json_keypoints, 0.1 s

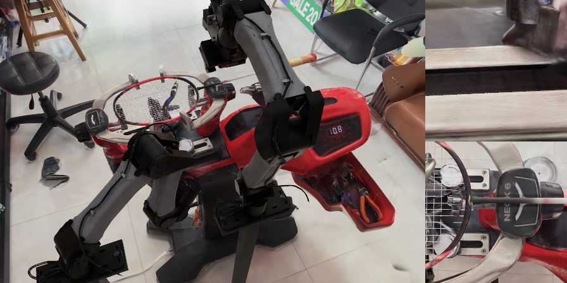R 283 -230 1211, 49 2 -87, 4 -100 -1, 53. L 260 -35 844, 97 0 -24, 0 -100 -3, 35. Camera -367 23 1752, 59 -22 -77, -35 -94 0
{"right": {"points": [224.8, -232.9, 1316.3, 281.8, -193.4, 1211.7, 284.6, -266.4, 1211.2]}, "left": {"points": [143.7, -35.1, 873.6, 260.1, -62.2, 843.7, 260.2, -6.9, 845.2]}}

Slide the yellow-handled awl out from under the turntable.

{"right": {"points": [224.7, -232.9, 1316.3, 281.7, -192.9, 1211.9, 284.6, -266.9, 1211.4]}, "left": {"points": [151.7, -34.7, 868.4, 266.6, -66.6, 837.2, 268.8, -11.1, 838.1]}}
